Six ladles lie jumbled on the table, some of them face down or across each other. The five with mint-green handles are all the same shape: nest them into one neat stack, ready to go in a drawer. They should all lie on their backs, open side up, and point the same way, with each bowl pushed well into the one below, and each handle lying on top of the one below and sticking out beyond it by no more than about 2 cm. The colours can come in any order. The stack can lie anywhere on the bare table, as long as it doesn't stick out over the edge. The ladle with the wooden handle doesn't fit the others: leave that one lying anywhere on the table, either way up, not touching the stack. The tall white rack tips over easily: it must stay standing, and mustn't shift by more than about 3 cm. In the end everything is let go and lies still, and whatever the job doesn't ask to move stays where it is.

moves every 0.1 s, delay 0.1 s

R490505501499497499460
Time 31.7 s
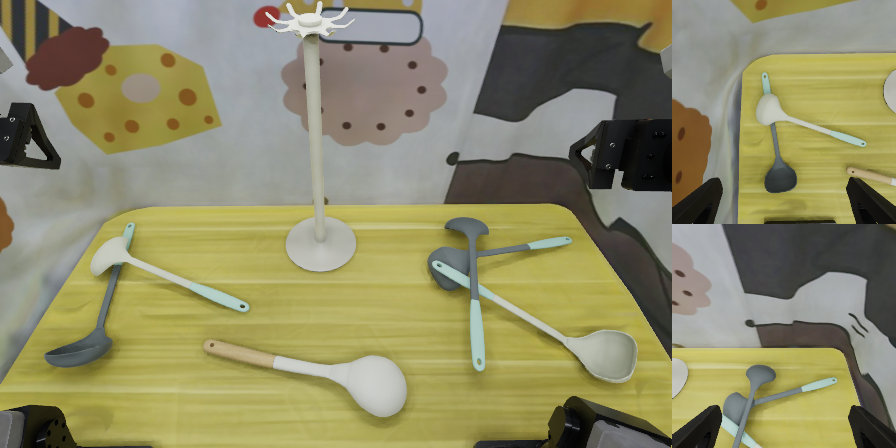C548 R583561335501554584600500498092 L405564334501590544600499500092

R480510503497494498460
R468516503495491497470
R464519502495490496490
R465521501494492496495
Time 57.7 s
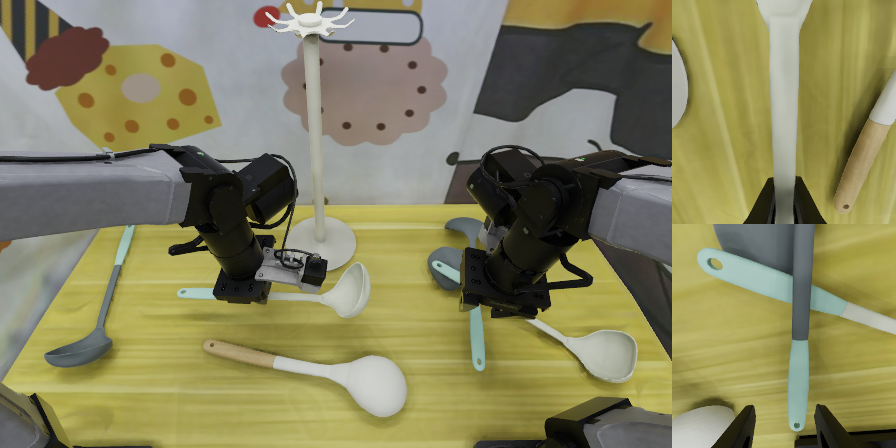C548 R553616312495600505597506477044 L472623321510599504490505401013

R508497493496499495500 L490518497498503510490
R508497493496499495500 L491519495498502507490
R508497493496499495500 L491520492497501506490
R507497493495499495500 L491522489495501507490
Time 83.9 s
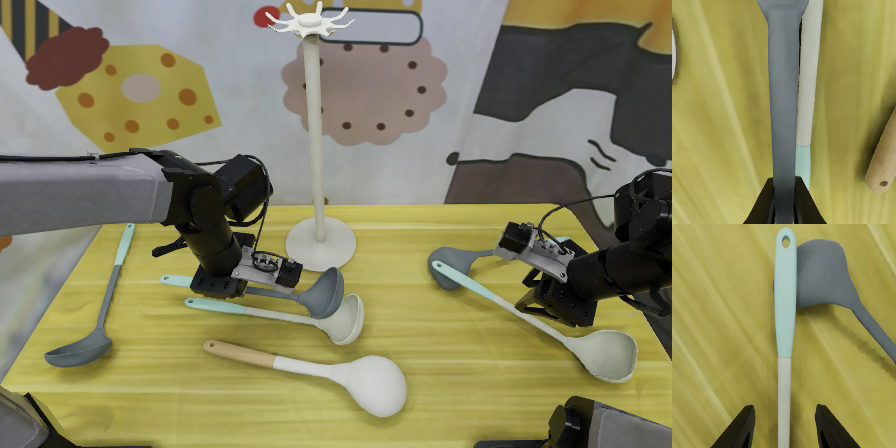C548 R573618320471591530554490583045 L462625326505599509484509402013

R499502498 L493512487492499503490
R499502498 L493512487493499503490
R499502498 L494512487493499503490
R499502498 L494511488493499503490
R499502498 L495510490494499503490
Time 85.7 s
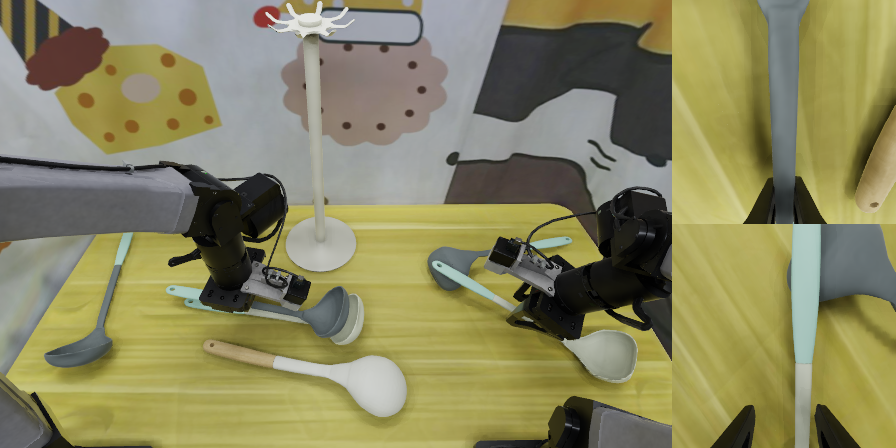C548 R571625317470592527555493583045 L464631322500600503481503402013

R499511515505500498500 L504501500501498502490
R500509514505500498500 L505500501
R500506514505500498500 L505499502
R499506513504500498500 L506499503
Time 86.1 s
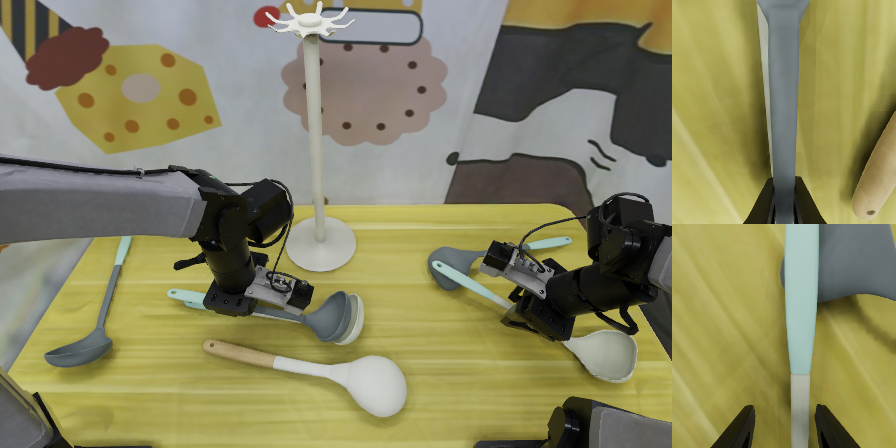C548 R571629319472591529556492582045 L464632321499600502481502402013

R498507513504500498500 L506500503
R498508512504500498500 L506500503
R499505511504499499500 L506499504
R500501510504499499500 L505498505
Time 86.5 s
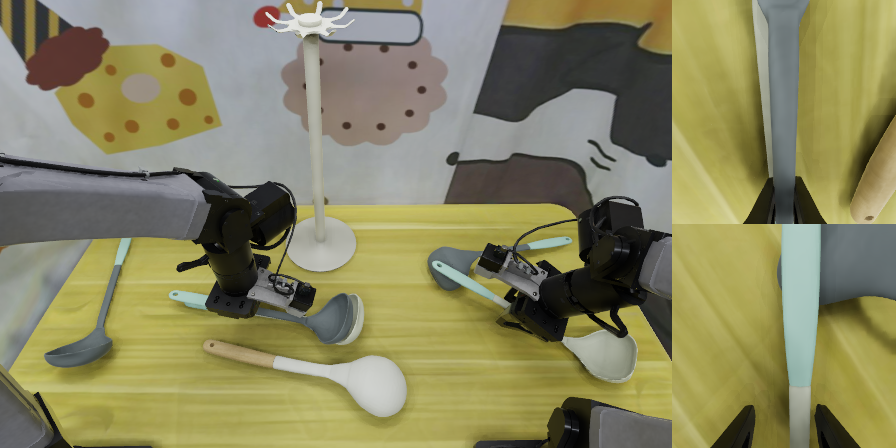C548 R571631320472591529556491582045 L465633321498600502481502402013

R500499510504499499500 L504498505
R500499509503499499500 L504497505
R500499509503499499500 L504497505
R500499508503499499500 L504497505
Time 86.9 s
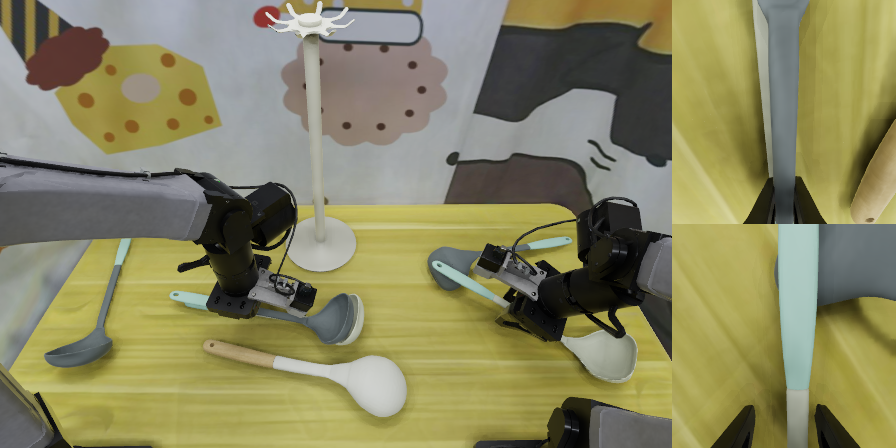C548 R571632320473591530556490582045 L465633321498600502482502402013

R500499508503499499500 L504497505
R500499508503499499500 L504497505
R500499508503499499500 L503498504
R500499508503499499500 L501499501
R500499507
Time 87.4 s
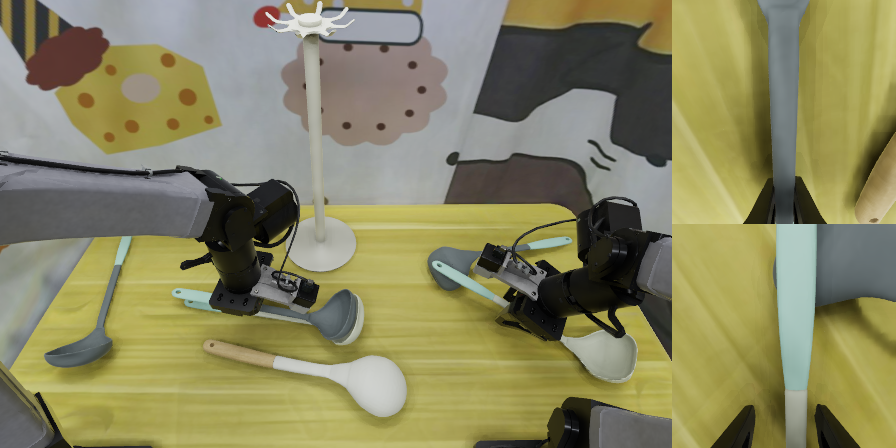C548 R571632321473591531556489582045 L466632322498600503483503402013

R500499506
R500499504
R500499503
R500499502
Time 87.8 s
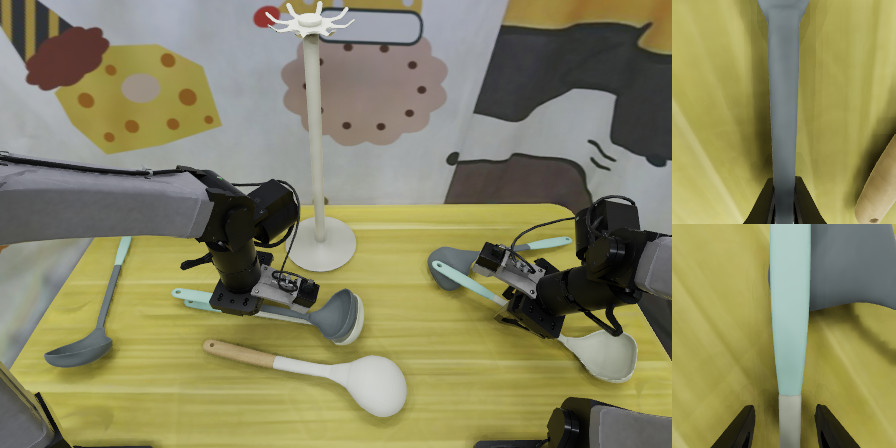C548 R571632322473591532556488582045 L466632322498600504483503402013

R500499502
R499499502
R500499502
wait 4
R500499502
R500499502
R500499501
L500500500499500501531
L500500500499500501531
L500500500500500501524
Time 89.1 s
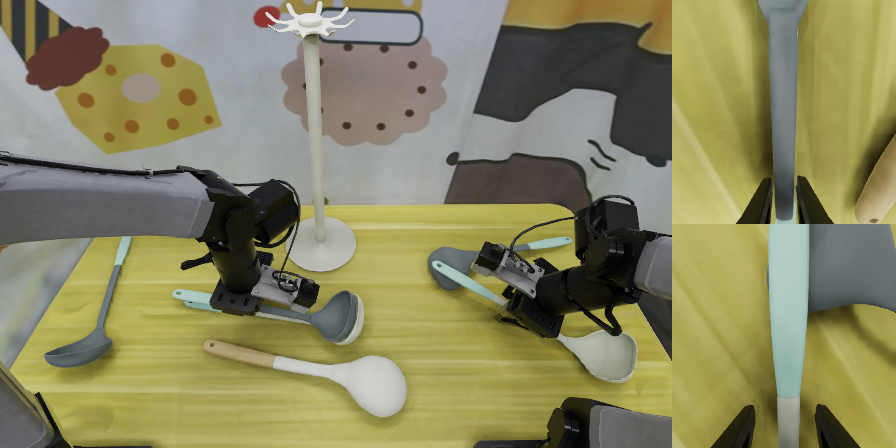C548 R571632322473591532556488582045 L466632322498600504483503402031

hold
L498500498
L498500498
R500499501501500500460 L498500499
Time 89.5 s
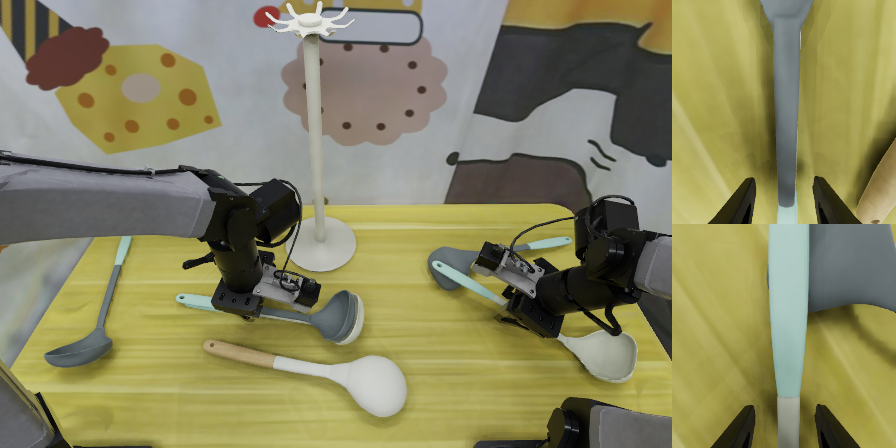C548 R571632322473591532556488582045 L467632322498600504483504402043

R500499501501500500460 L498500499
R500499501500500500476 L498500499
R499499500500500500487 L498500499
R499499500500500500487 L498500499
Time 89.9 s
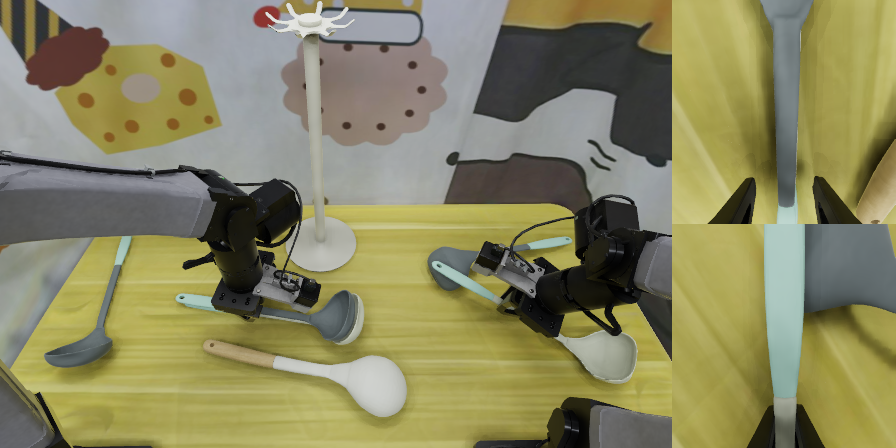C548 R571632322473591532556487582014 L467632322498600504483504402043

R500499500500500500487 L498500499
L498493499
L499486499
R500498500 L499473499
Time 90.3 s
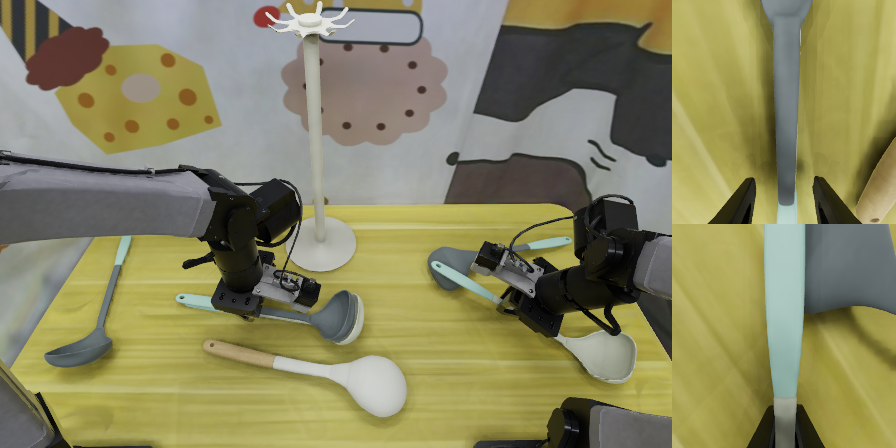C548 R571632322473591532555487582014 L467632322498600504483504402043

R500498500 L498462499
R500490500 L494457499499498500500
R501482501 L490455499499496500500
R499467502 L481465503499489500500
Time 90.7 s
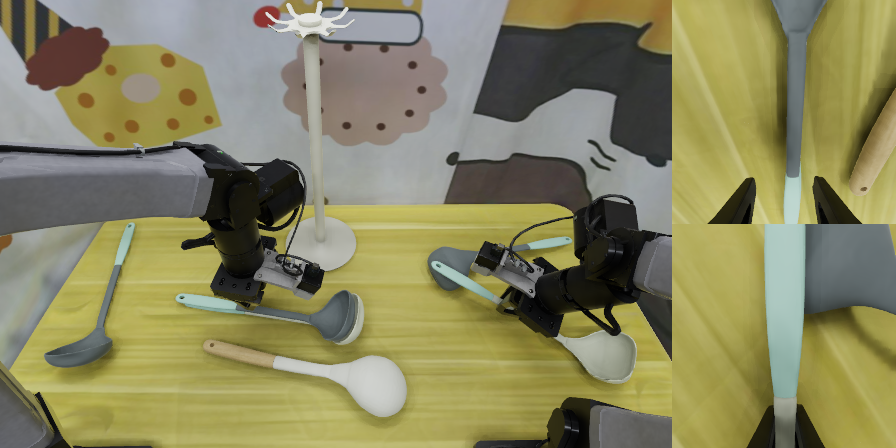C548 R571631322473591532555488582014 L468623324497600504483503402043

R497456502 L473476508498483500500
R483459499498498500490 L466487513498477500500
R470467495495497500490 L466492515498475499500
R472482492493498500490 L477492511499481498500
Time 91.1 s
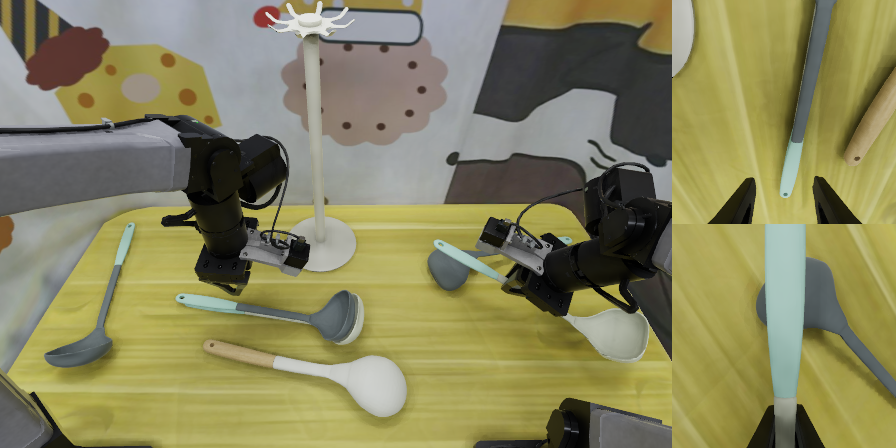C548 R568620326473590535553484583014 L461618327496600501499501400043

R471488491493500499490 L481493509500483498500
R470489494494501498490 L483494509500484498500
R462487497496499497490 L481495510500482498500
R474488500498501498490 L484495508500486498500
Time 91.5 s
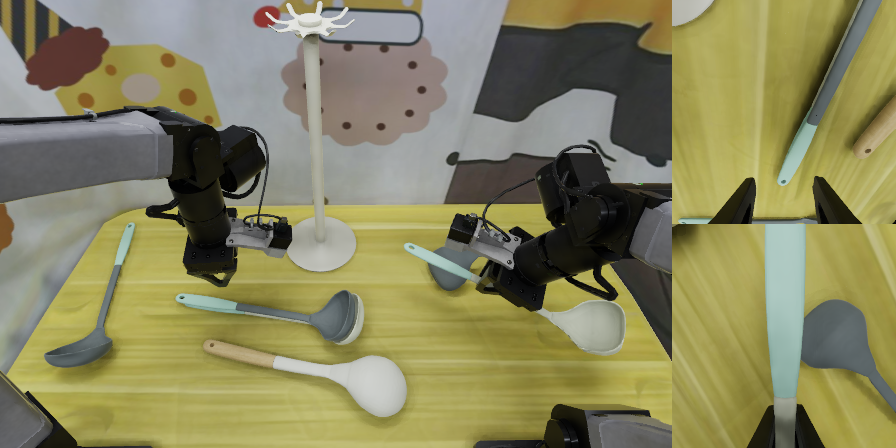C548 R556617324472592527547489588014 L455618331495600500516501401043

R475490500497503498490 L485496507499486498500
R473492500496503497490 L484497507499485498500
R463491499496500497490 L480498509499483498500
R474492501498502498490 L484499507499486498500
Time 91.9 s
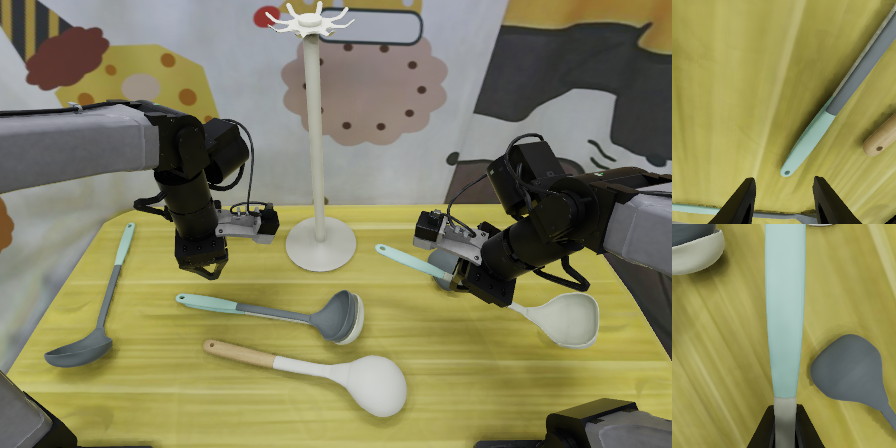C548 R544614323473593523543490590014 L450617334495600500530502405043

R475493501498503497490 L485500506499486498500
R472493500498503497488 L485501507499485498500
R461490500498500497495 L481502509499483498500
R473492501499502497495 L484502507499486498500
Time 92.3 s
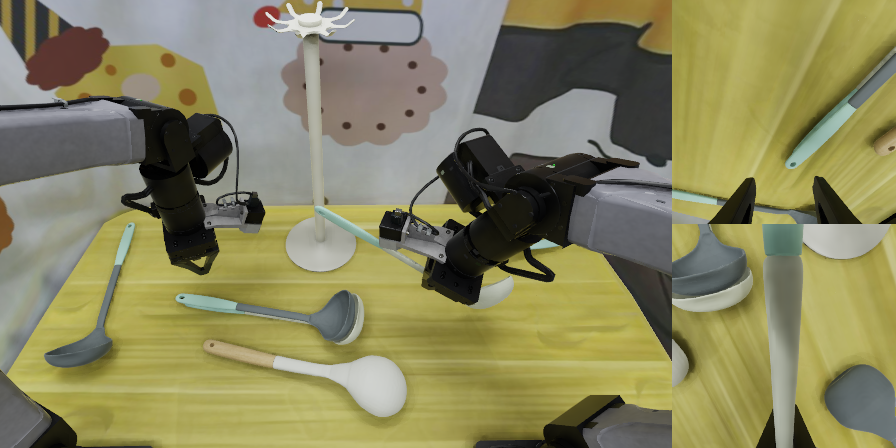C548 R533613321474594520539491591006 L444618336495600500543502410043

R474493502499503497494 L485502508499486497500
R471494501499502497494 L485502508500485497500
R462493500499500496494 L481502510500482497500
R472494501 L486502509500486497500
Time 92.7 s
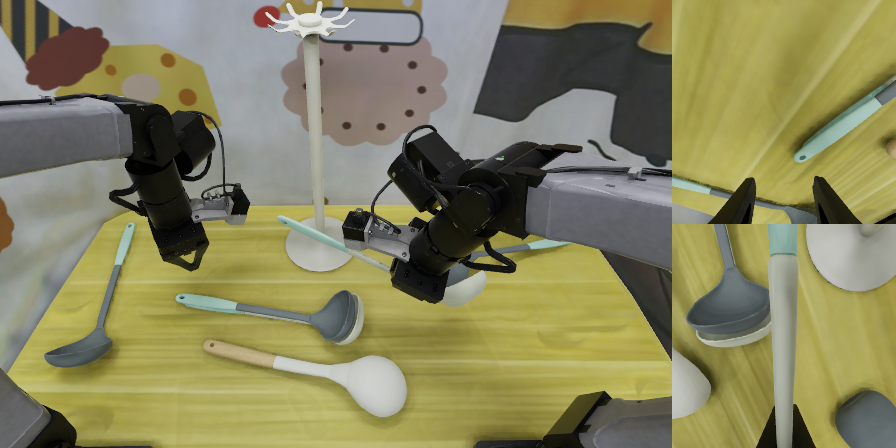C548 R522612320476595518537492593006 L438618338495600499555502417043

R473494501500502497494 L486502509500486497500
R471495501500502497494 L486502510500485497500
R462495500499500497494 L482502512500483497500
R471496501 L486502510501486497500
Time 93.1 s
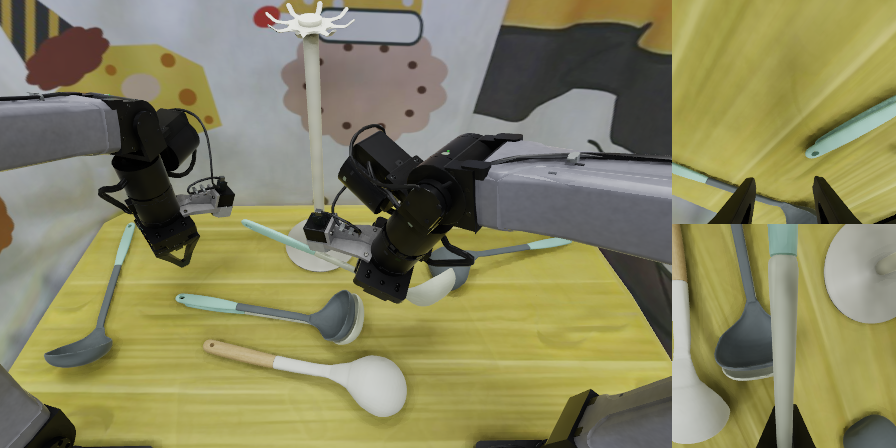C548 R510611319477596516534493594006 L433619341495600498566502425043

R473496502499501497494 L486502509501486496500
R470497503499500496494 L485502510501485496500
R461497503499499496494 L482503512501482496500
R471498502500499497494 L486503512501486497500
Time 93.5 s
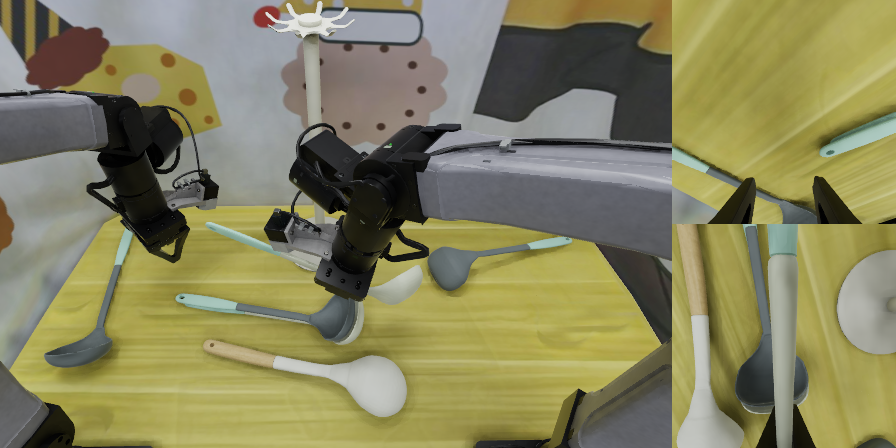C548 R498610319478596514532494595006 L427619343495600497576502435043

R474499503499500496494 L487503512501486497500
R472499505499500496494 L486503513501485497500
R462499507498499496494 L482503514502482497500
R472501504498499497494 L485502511502486497500
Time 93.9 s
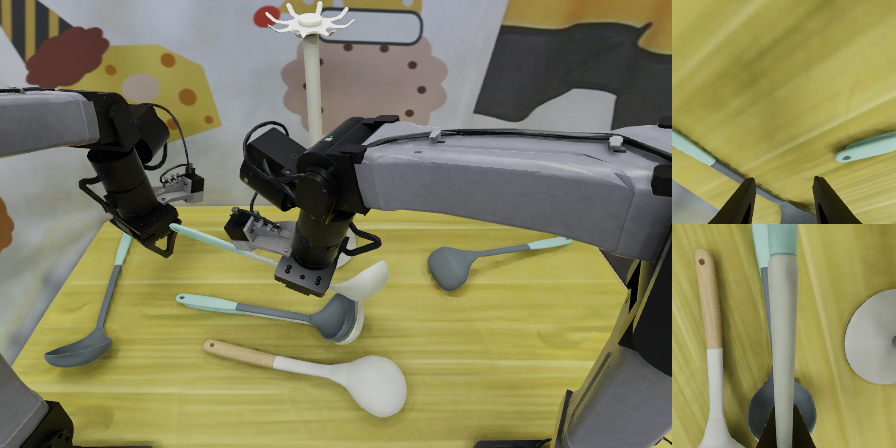C548 R486609320478597512529494595006 L422620345496600496585502447043

R474502504498498497494 L486503511502486497500
R474503505497498496494 L485503514502485497500
R464503507497497497494 L482504516502482497500
R473505504497498497494 L485503513502485497500
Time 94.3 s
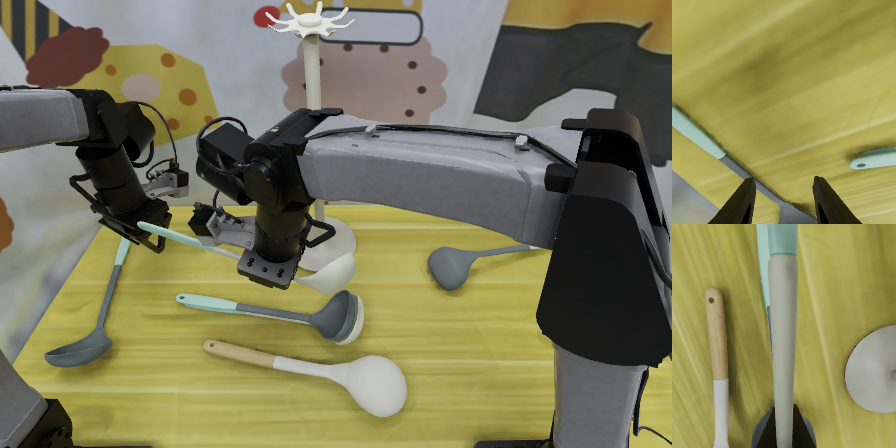C548 R474609323479597511527495596006 L417621348496600496591502459043

R476507501496497497494 L484503512502485497500
R474507501496497497494 L483503514502484497500
R468507503496497498494 L480504515502482497500
R466514500495496499494 L475505515502479497500
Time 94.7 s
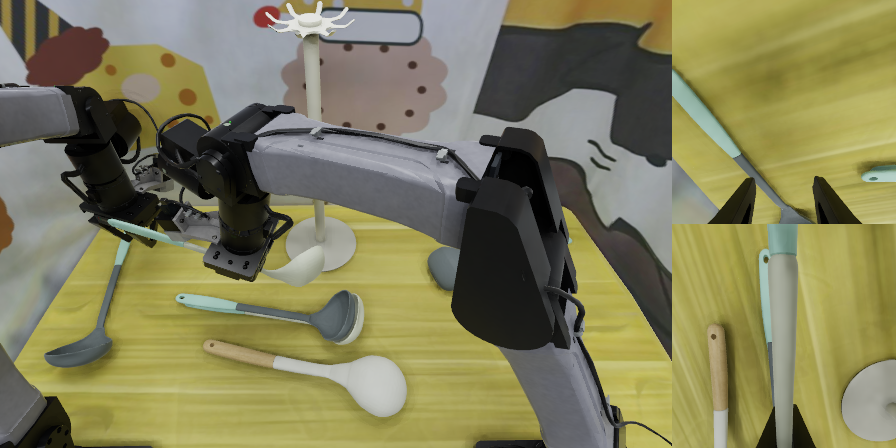C548 R463610326478597511524495597006 L412622351497600496596502473043

R472517495494496499494 L475504513502478497500
R481517493494496498494 L479503512502481497500
R491519492495497498494 L480503510502482497500
R498519492495497498494 L482503508502484496500
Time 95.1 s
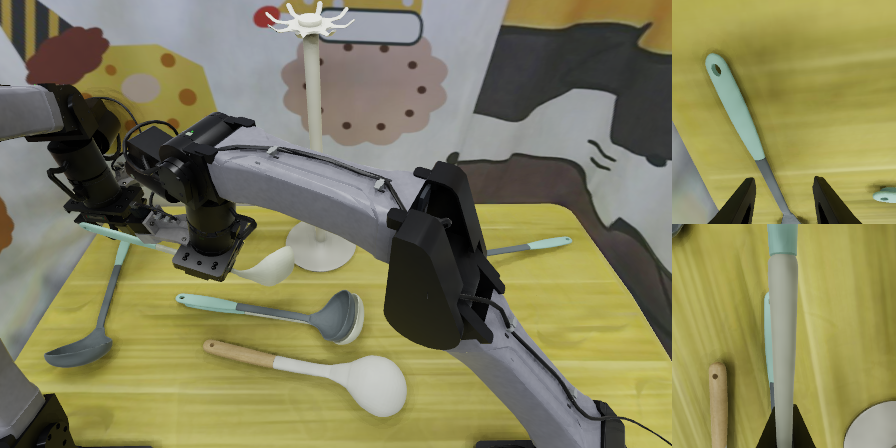C548 R453614327477597509522496598006 L404623354498600496600502492043

R500519493496498499494 L482503507502484496500
R500519494496498499494 L484503506502486497500
R497514496497498501494 L489502506502490497500
R496508497499498503494 L492502506502492497500
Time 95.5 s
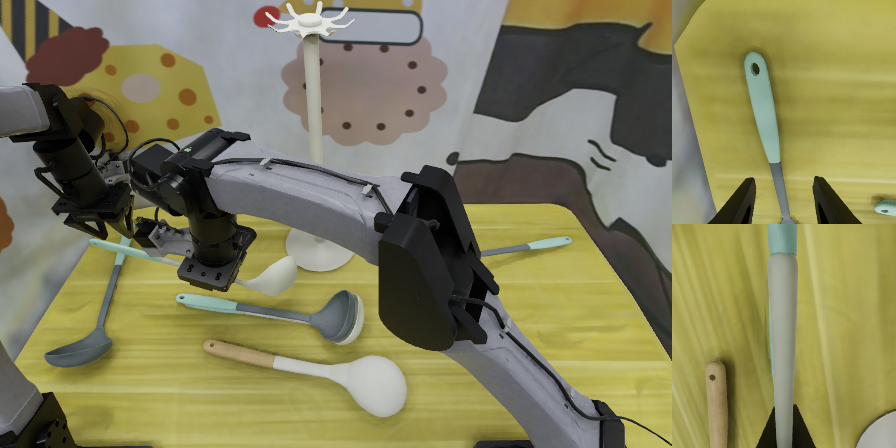C548 R454619326481598506521498598006 L399623355499600497600501506043

R497509497499498503494 L492502506502493497500
R499508497499498502494 L491502505502492497500
R497499499500498504494 L490502504502492497500
R495495500500498506494 L490502504502493497500
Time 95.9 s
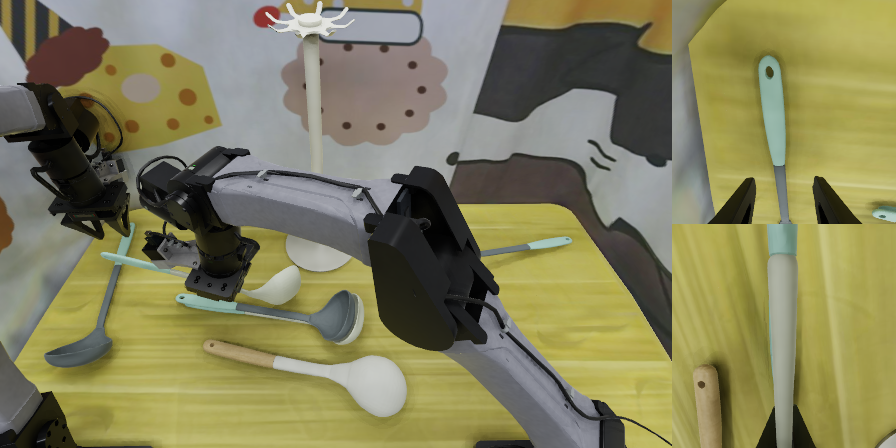C548 R455626325483598504521499598006 L397623356499600497599501512043

R496493499500498505494 L492502505502495498500
R496487499500498505494 L495502505502496498500
R494482501501498506494 L497502504502497498500
R495482500501498506494 L497502504502498498500
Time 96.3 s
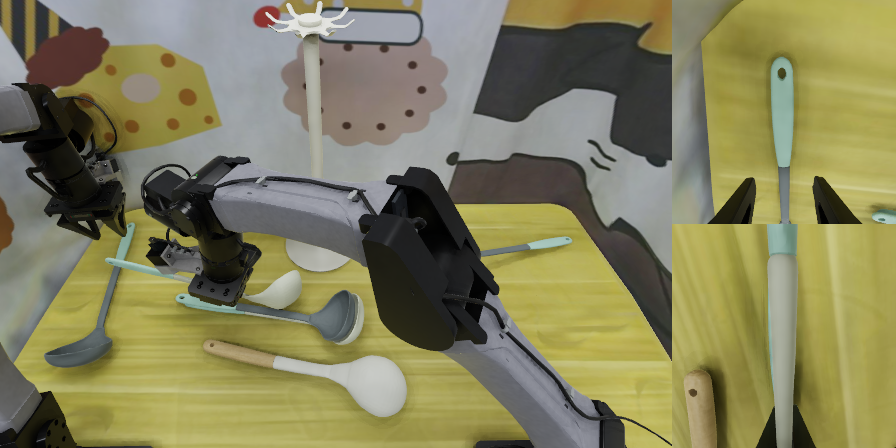C548 R456629324483599504521500598006 L395624356500600497599501515043

R495482500501498506494 L497502504502498498500
R496483500501498505494 L497502504502498498500
R496482500500498505494 L497502504502498498500
R496482500500498505494 L497502504502498498500
